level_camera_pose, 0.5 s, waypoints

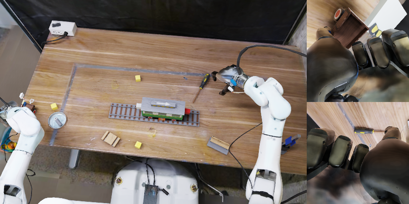R 297 956 541, -20 98 4, 25 9 -96, 57, tips 30 -125 247, 32 -195 248, 32 -137 144, 51 -142 133, 63 -144 118. L -630 1089 458, -4 100 1, -96 -4 29, 59, tips -48 132 237, -49 204 237, -17 148 143, 1 156 132, 19 161 122. Camera 1135, 0 90 44, 100 0 0
R574739385480598504525509404057t500500500i500500500m500500500r500500500l500500500 L342772364496600501404496529059t500500500i500500500m500500500r500500500l500500500

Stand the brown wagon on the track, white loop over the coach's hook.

R574739385480598505525510404060i500501500 L343766364496600501404496529045t501502500i501498500
